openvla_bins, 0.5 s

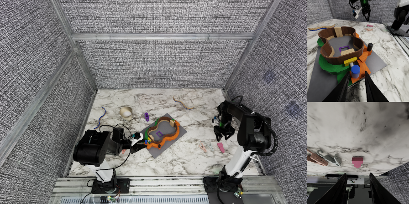R 436 235 868, 7 89 46, 98 -14 12, 49. L -57 265 874, 92 7 39, 23 72 -66, 33. Camera 880, 0 -64 -77

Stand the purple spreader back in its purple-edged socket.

128 128 128 128 128 128 140 115 128 123 127 128 129 94
